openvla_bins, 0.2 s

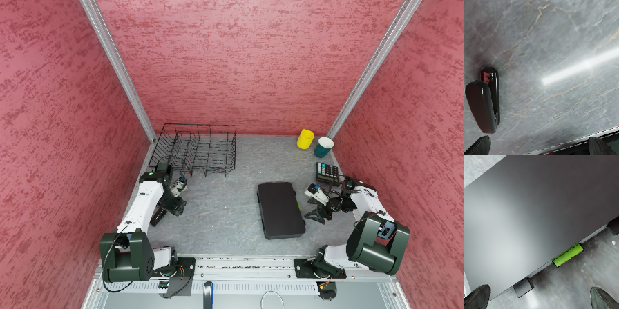R 341 242 826, -64 36 68, 47 -52 71, 85. L -258 236 813, 0 62 79, 90 34 -26, 80. Camera 898, 1 -62 -78

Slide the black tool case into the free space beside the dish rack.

127 137 120 109 148 135 220 128 128 128 128 128 128 205
